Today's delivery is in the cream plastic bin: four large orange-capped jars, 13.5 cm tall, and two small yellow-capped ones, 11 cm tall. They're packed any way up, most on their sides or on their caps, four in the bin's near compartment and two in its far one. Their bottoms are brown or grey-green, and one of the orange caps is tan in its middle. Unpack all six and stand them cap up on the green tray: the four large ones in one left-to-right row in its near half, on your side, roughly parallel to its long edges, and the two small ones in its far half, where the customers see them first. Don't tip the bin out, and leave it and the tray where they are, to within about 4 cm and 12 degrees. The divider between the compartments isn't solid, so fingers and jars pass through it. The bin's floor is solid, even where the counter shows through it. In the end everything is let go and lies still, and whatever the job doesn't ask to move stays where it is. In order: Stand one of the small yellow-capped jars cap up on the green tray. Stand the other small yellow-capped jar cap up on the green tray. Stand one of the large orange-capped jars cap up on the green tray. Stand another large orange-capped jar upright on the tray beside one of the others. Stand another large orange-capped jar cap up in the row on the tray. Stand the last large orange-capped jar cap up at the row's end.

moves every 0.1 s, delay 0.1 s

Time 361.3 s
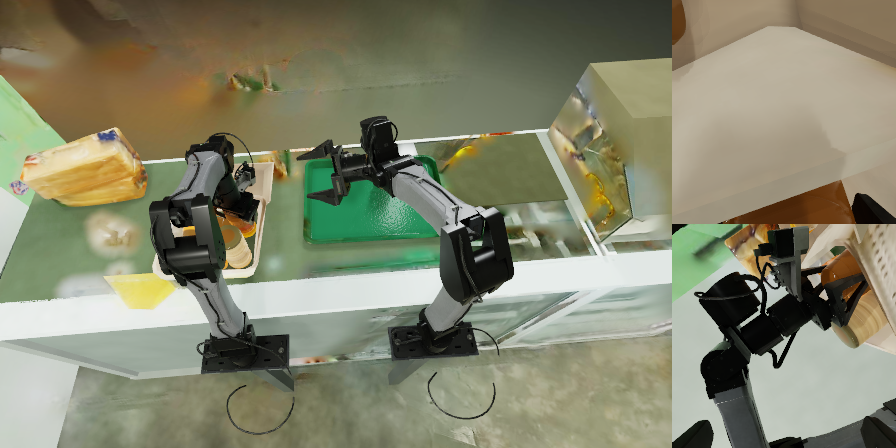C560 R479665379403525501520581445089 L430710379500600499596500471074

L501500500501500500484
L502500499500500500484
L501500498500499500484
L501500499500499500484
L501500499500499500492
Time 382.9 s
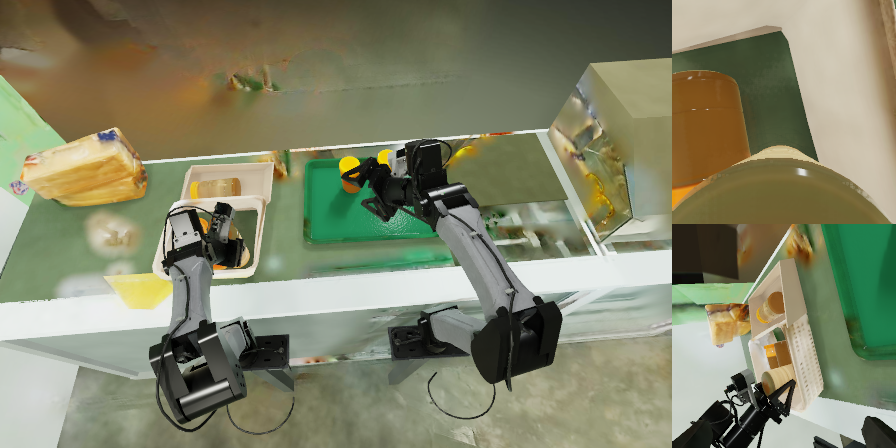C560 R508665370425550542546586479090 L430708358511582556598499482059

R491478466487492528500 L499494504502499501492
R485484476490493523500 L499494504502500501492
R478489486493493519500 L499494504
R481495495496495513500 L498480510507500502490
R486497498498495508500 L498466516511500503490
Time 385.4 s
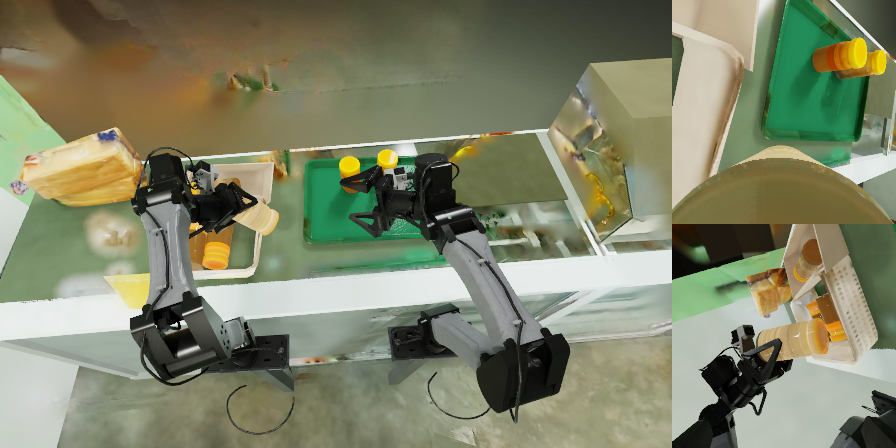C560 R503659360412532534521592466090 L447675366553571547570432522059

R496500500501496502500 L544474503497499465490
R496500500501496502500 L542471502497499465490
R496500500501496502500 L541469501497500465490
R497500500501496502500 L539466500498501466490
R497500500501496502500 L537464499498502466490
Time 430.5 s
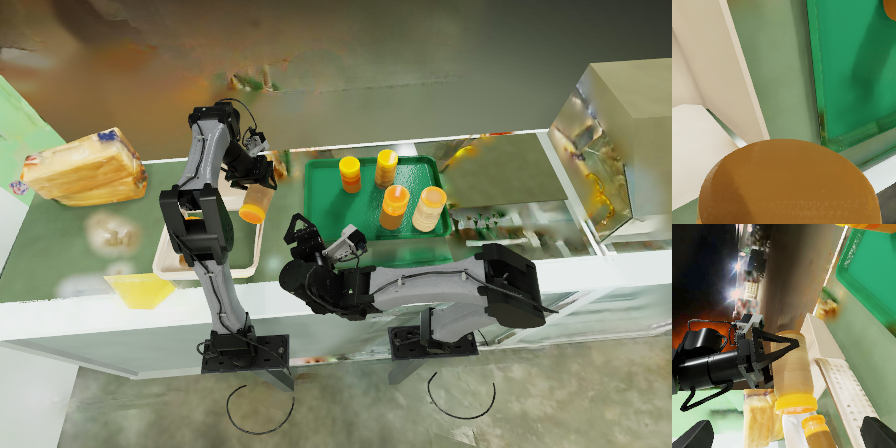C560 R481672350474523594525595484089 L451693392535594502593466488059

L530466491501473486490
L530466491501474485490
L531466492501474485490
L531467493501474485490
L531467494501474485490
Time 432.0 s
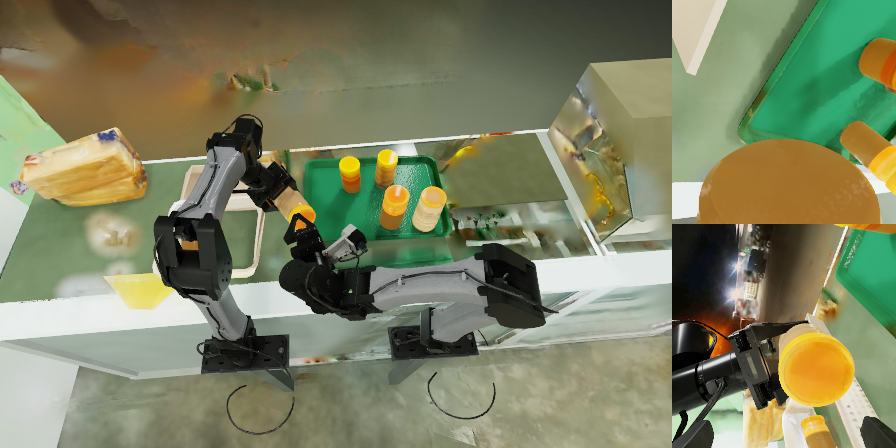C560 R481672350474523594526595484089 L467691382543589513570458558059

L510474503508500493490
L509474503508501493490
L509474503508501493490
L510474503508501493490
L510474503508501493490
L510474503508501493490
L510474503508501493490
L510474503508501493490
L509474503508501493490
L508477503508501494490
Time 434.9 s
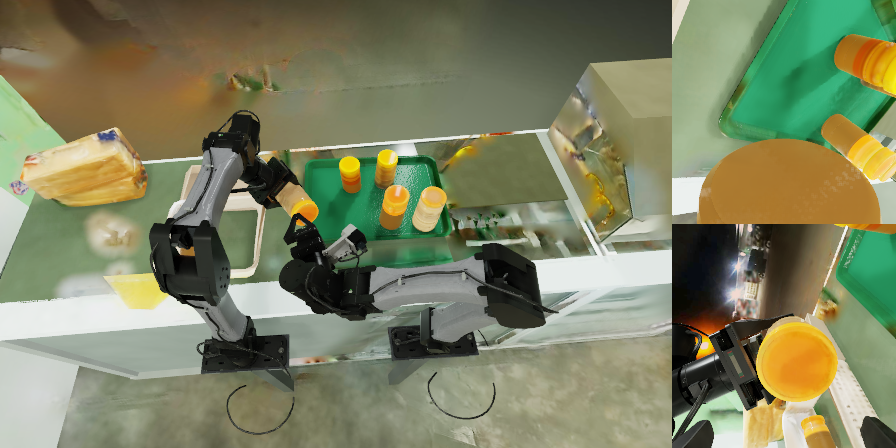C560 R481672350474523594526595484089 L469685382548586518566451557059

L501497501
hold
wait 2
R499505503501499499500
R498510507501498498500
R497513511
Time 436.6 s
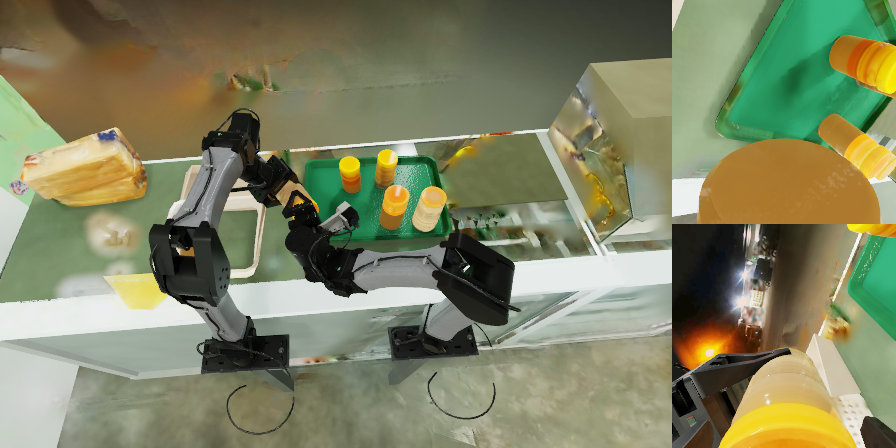C560 R478677370477518596524596487089 L469684383549585519566450556059

R484498511501493503500
R488499505501494503492
R492500499500494502492
R493499495500494502484
R493499495500495502484
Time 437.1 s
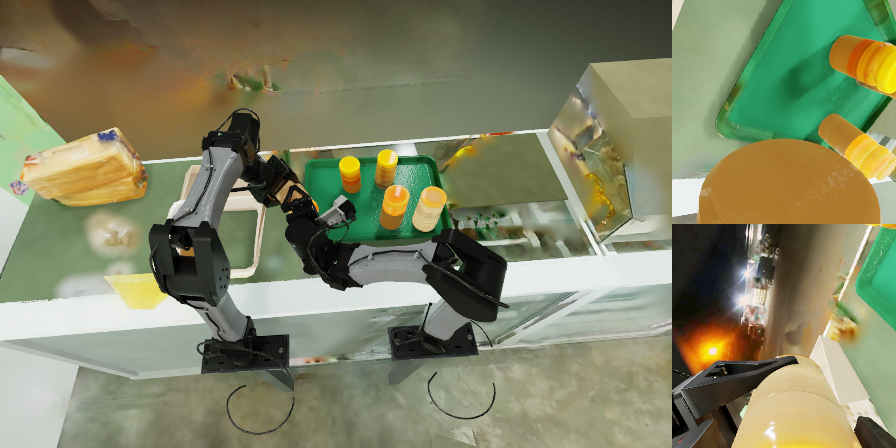C560 R476677374476517595523597488079 L469684383549585519566450556059

R493499495500495502484
R494499496500495502484
R494498496500495503484 L499503500
R494497496500495503484 L499505500
R493497496500495503492 L499505500
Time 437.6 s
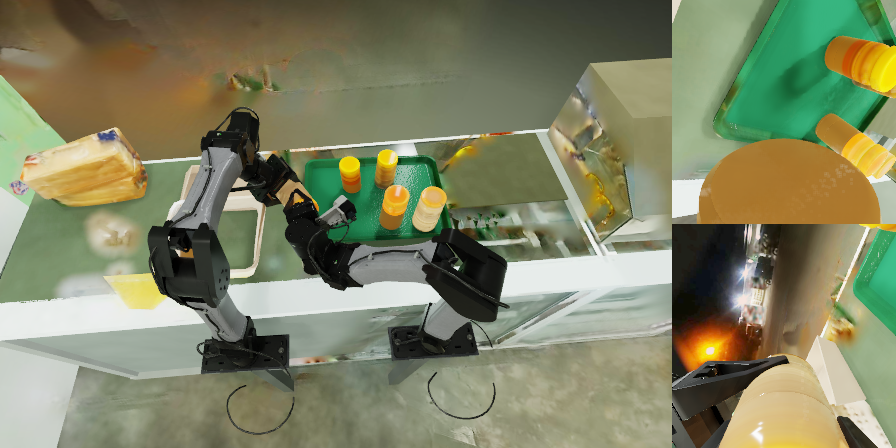C560 R477677374476518595525596488058 L469683383549585520566449555059

R493497496500495503492 L499505499
R493497496500495503492 L499505499
R493497496500495503490 L499505500
R492491498501495506490 L497509499497499502531
R492484499503496508490 L494514498495499504531
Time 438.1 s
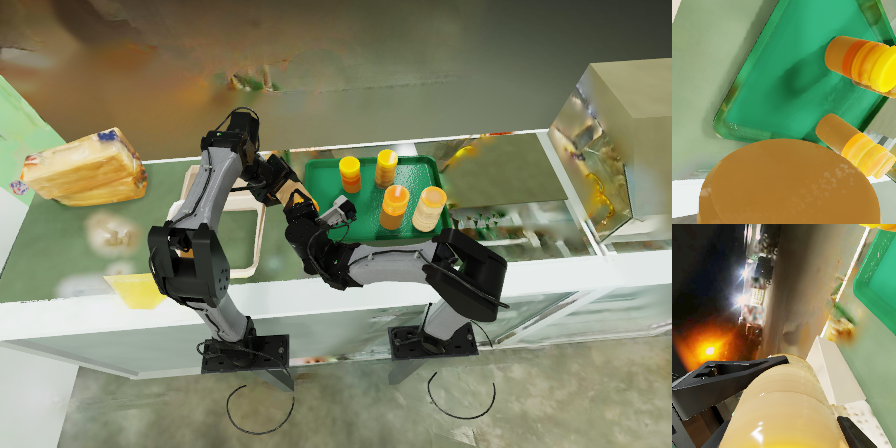C560 R476677374476518595525596488058 L469683383549585520566449555064

R493483500503497509490 L483504494494499505520
R496482501504499509490 L473495489493499507500
R500472504503500511490 L461492482493500510500
R503463506503501514490 L453495477493500513500
R505454508502501516490 L449500472492501515500
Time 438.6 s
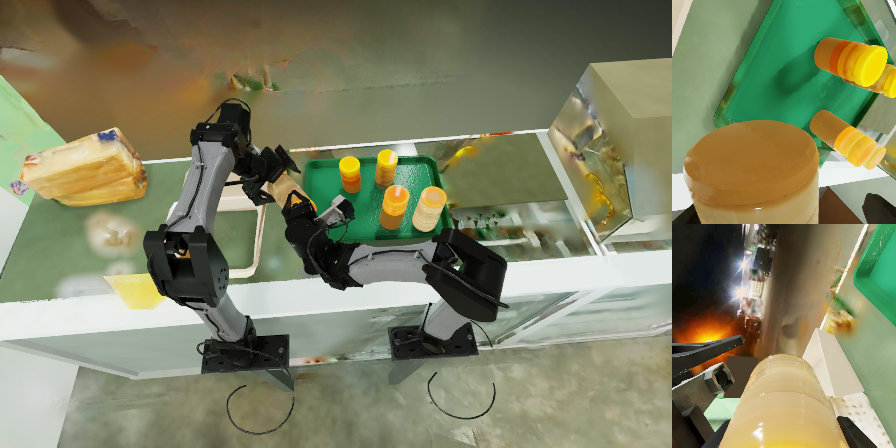C560 R475678373472520594526596487058 L466676383549584523567447552089

R505449508504502518490 L459507473491501514500
R507449509502502516490 L457518471491503517495
R509453510499501513490 L454528469490504520495
R511460512496501509490 L446534466490505522500
R509462510498501510490 L454535469489503520500
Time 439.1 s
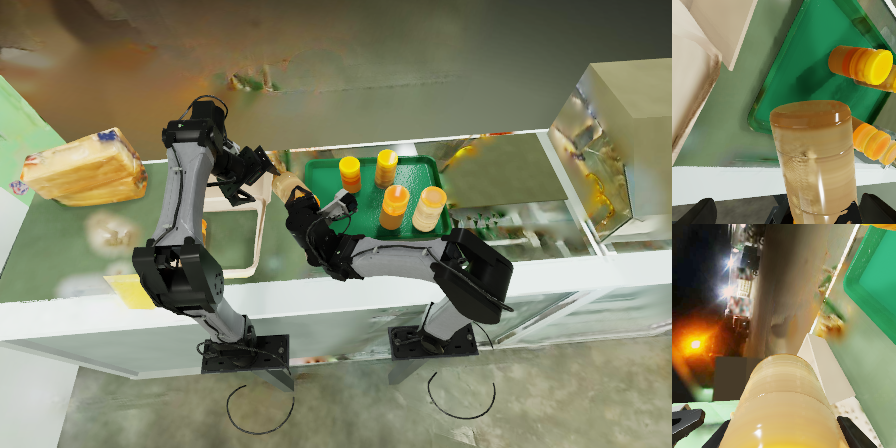C560 R478678377474527593529594481058 L454671378542587525574451547085

R509470509496500507490 L453539471490504522500
R510476510493500504490 L450542474493505524500
R510475511493500504490 L449541476494505523500
R512476513493500502490 L446541479495505525500
R512481513492500500490 L445541481496506527500
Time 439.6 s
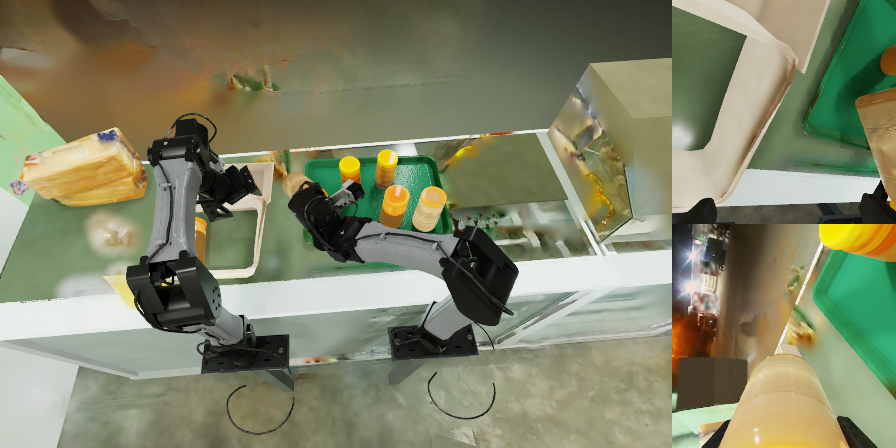C560 R483681381477543587538586467058 L442678370528593524584464542085

R510483511494499500490 L449540481495505525500
R512485511492500498490 L447540480496505527500
R513489511490499495490 L445540480496506528500
R510487511492499496490 L452537481495504525500
R514492510490499494490 L450536482496504527500
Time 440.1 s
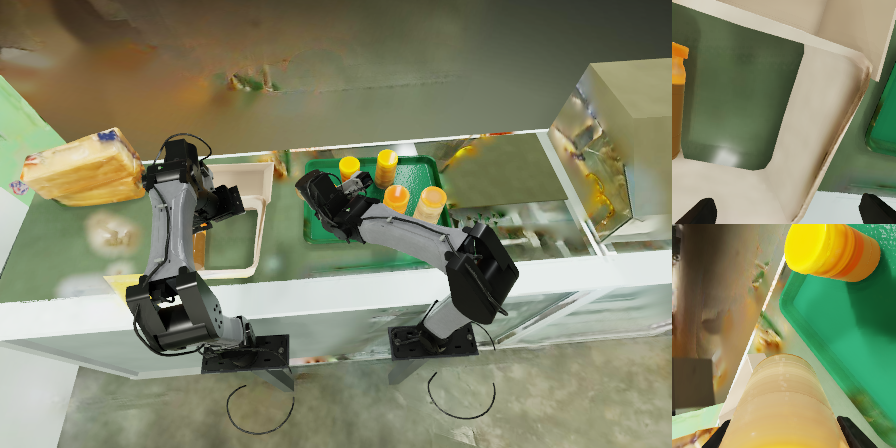C560 R490684385483560578547575453058 L429686365509596528593482533085

R518497509487498492490 L447537482497505528500
R523500509484498490490 L444540479498505531500
R526502508482498488490 L442539479498505533500
R528504504481498488490 L444539482499505534500
R529506501480497487490 L444538485500505534500
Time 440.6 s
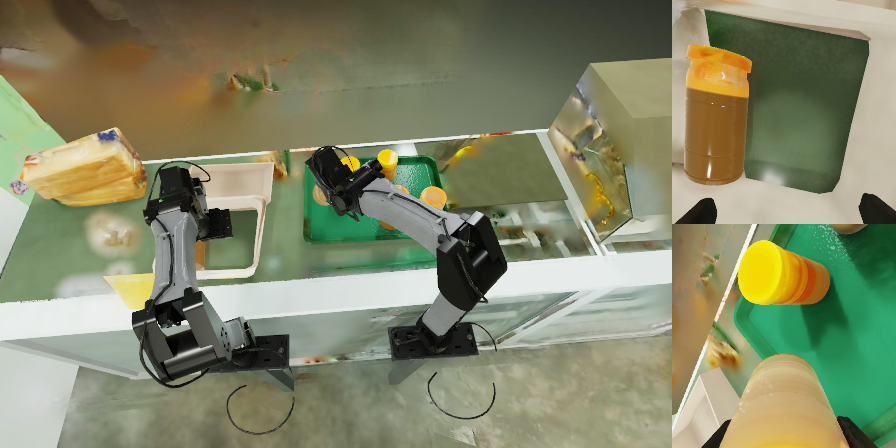C560 R499688388493578562557554438058 L417696359487593535597505523085

R530507497479497487490 L449541491498503529500
R530507495478497486490 L454543496496501524500
R528506493477497486490 L464532497495499517500
R527506491477497486490 L472525494494497512500
R525508489477497486490 L481515493494496509500
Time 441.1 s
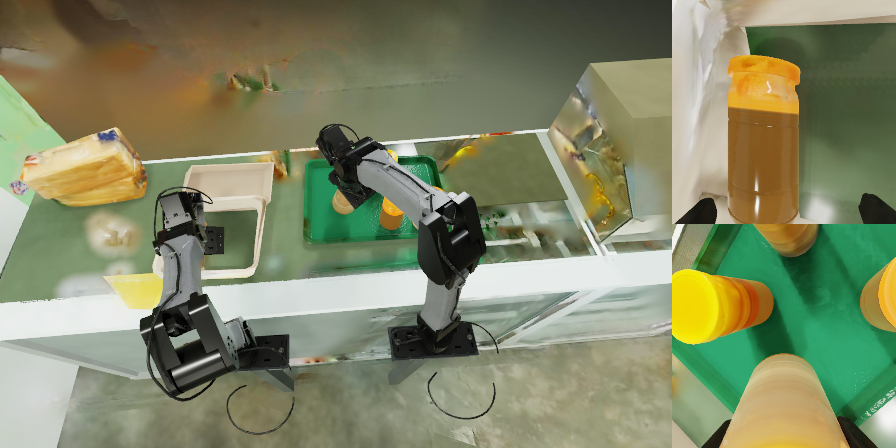C560 R509694390507592538565525428058 L407705360471585543596525515085

R524511486477498486490 L488512491494495506500
R518514485483499489490 L489515488493494505500
R513517485490499492490 L488515486492494504500
R510515485494499494490 L488515486492493505500
R509516488495500495490 L488515486492493505500
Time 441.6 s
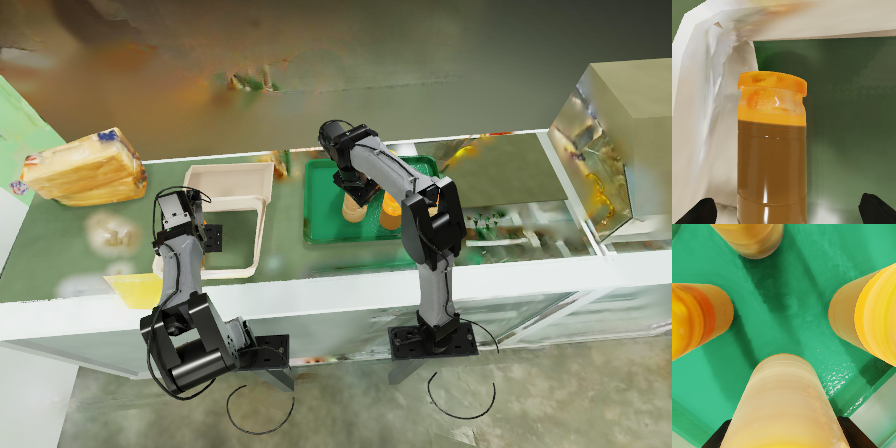C560 R514701390517596521568504427058 L406704361469584545595527515085

R507511490495500496490 L487515486492493505500
R505508490495500498490 L488515486492493505500
R504506490495500498532 L488515486492494505500
R505505490495500497532 L488515486492494505500
R506505490495500497520 L488515486492494505500
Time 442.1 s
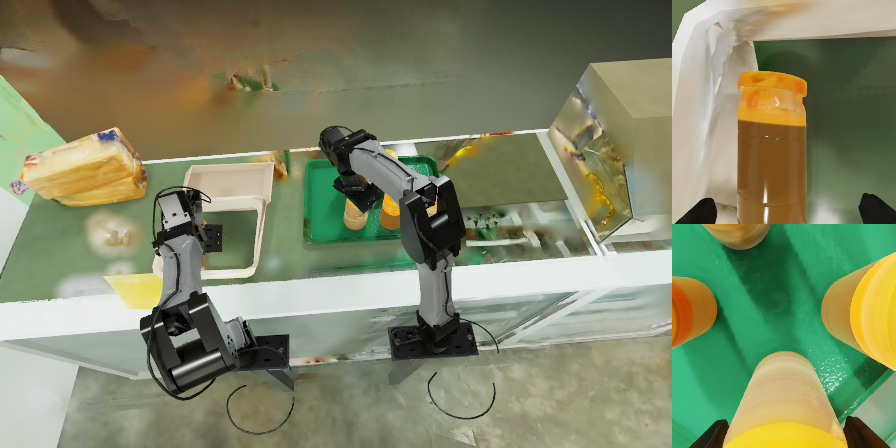C560 R514704389517597518568502427079 L406704361469584545595527515085

R506504490495500497500 L487515486492493504500
R506504490495500497500 L488515486492493504500
R506504490495500497500 L488515487493494504500
R506504490495500497500 L489515487493494504500
R505505490495500497500 L489515487493494504500
R502493488496500497500 L490515487493494504500
R500482486497500498500 L489515487493494504500
R496471483495501499500 L489515487492494504500
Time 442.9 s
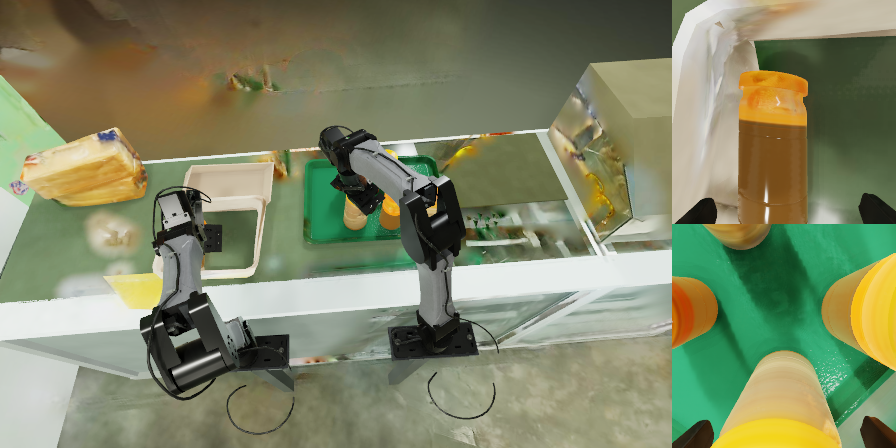C560 R514703389517597519568503427089 L405704361469584545595527515085

R493466477492501499500 L489515487492494504500
R496475474491501499500 L489515487493494504500
R494487471487501502500 L489515487493494504500
R493496470484501504500 L489515487493494504500
R489494474485501506500 L489515487493494504500
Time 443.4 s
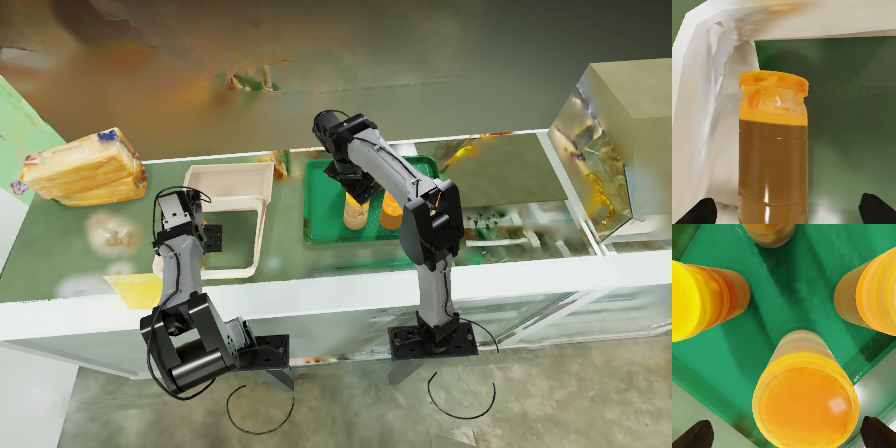C560 R509691389511597521569508428089 L405704361469584545595527515085

R489497476485500506500 L489515487493494504500
R495504476486501503500 L489515487493494504500
R496506477486501502500 L489515487493494504500
R497505478487501502500 L489515487493494504500
R496503481488501502500 L491515488493495503500
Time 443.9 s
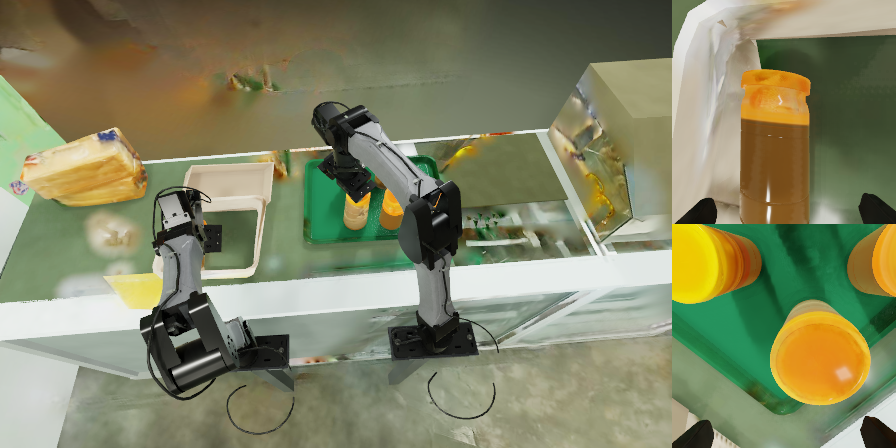C560 R504687387500599516569512428089 L405704361468584544595528516085

R497503481488501502500 L493512490494496503500
R497504482488501502500 L495507494496497502500
R499506482488501501500 L496504496498498501500
R502507483489501499500 L497504496
R504508483490501498500 L498504497
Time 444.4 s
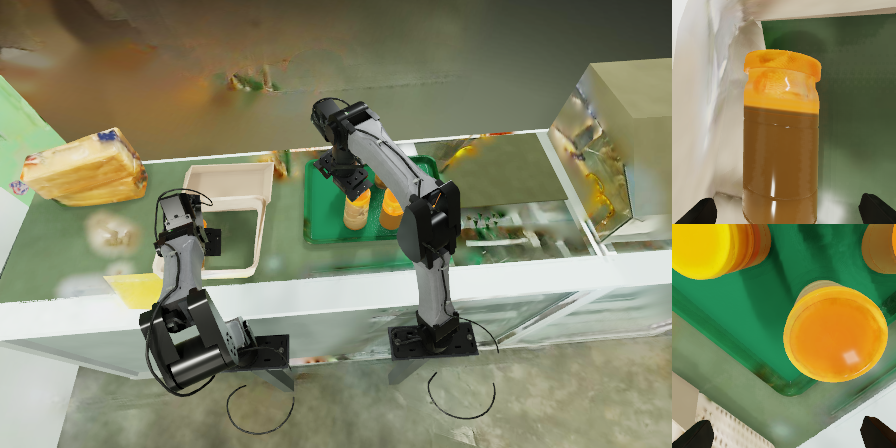C560 R501686386493599513569514429089 L404707359465585540594531517085

R505508485491501496500 L498504497
R506508486493501496500 L498504497
R507508487493501496500 L498504497
R507508487493501496500 L498504497
R507508487493501495500 L498504497
R507508487493501496500 L498503497
R507508487493501496500 L498501498
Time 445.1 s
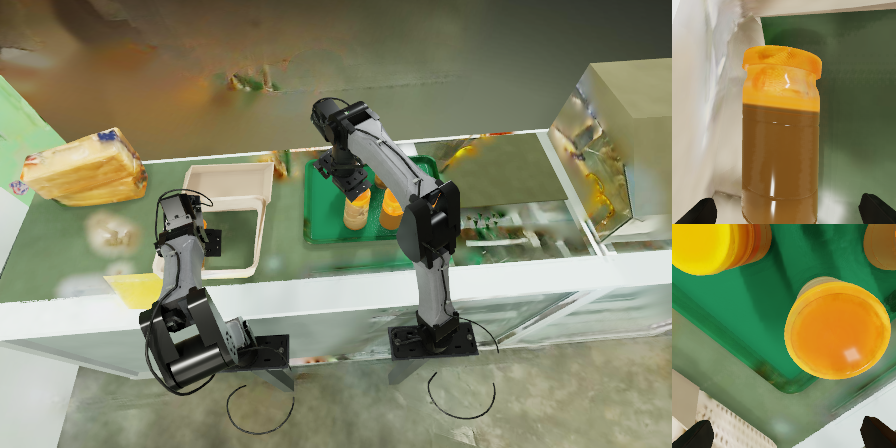C560 R500686386492599513569514429089 L404708358465585539594531517085

R507508487493501495500 L498500499
R507508487493501496500
R507508487493501496500
R507508487493501495500
R507508487493501495500
R507508487493501496500
R507508487493501496500
R507508487493501496500
R499508478488500498500 L498499501497500500495
R491509469482499501500 L496499502495500500495
R478505467479498508500 L494504501491500499495
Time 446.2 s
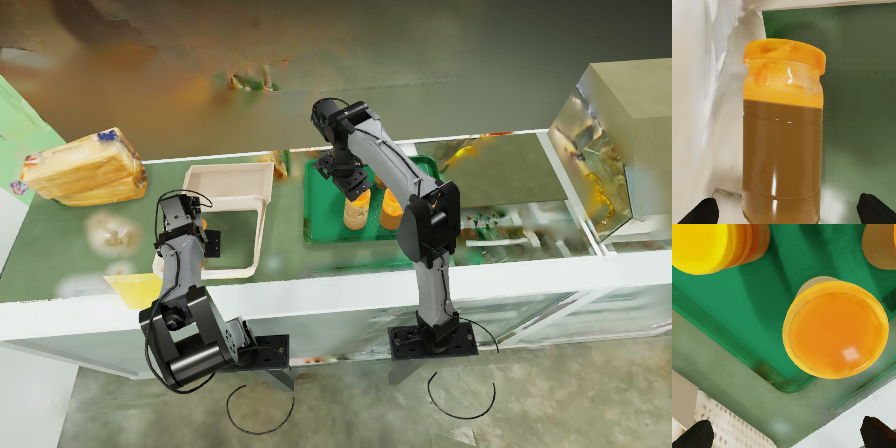C560 R500686385492599511569513429089 L403709358465586537594531517082

R466500469479498514500 L492503501490499499500
R459494470479498519500 L491510502491500499500
R455490470479498521500 L491518502492500499500
R453489470478498522500 L493520504495502499500
R452489471478498522500 L495518509499503499500
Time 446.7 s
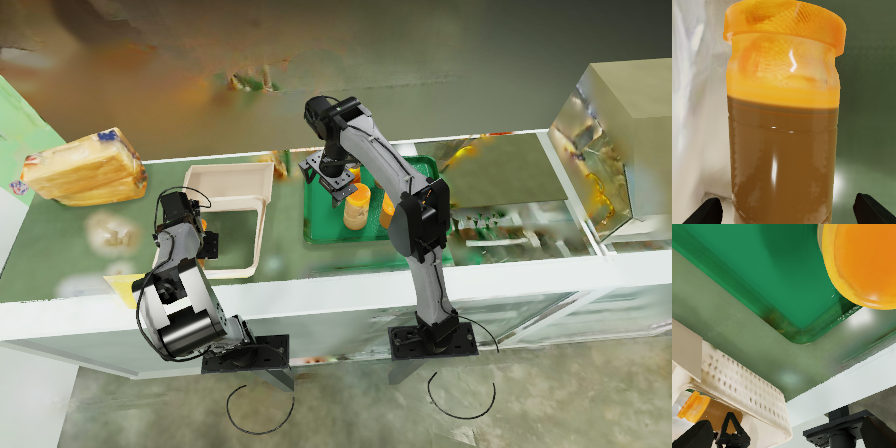C560 R487684380472596495569516430089 L400716357467591525594530516078

R452488472478497523500 L495514510501503500500
R452486474478497523500 L496514509501503500500
R465489478482498517500 L499510505501503499500
R464487479482497517500 L498509505501503499500
R462485479481497519500 L497508505
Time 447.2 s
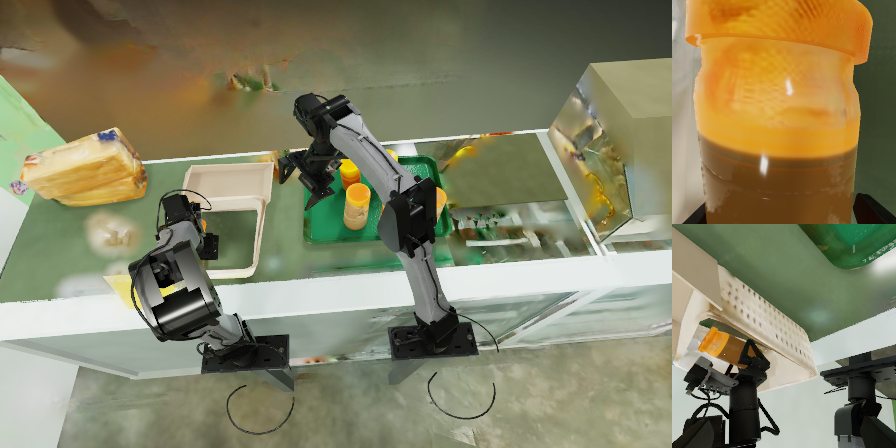C560 R472679376449583479567523430089 L398722359467591524594530515078

R456483480480496522500 L498505506501502500492
R454482479479495522500 L499500506501502500492
R452480482480494524500 L502500503501502500484
R453478483480494524500 L503499502500502499484
R455477483480493524500 L504500502500502499484
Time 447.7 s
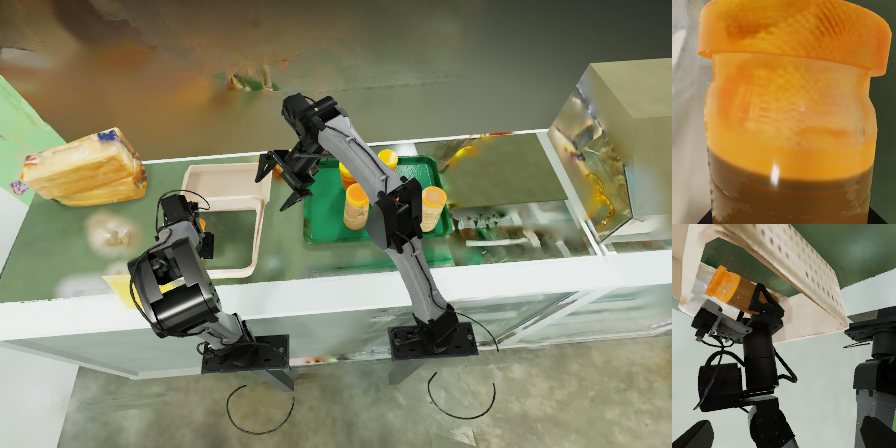C560 R457674372432564464565529429089 L396722361465590526593532516063

R456476485481493524500 L505500501500502498484
R461478486482493522500 L505500501500503498492
R467480487483493519500 L505500501500503498492
R478485490486495513500 L505500501500503498492
R487489492489496509500 L505500501
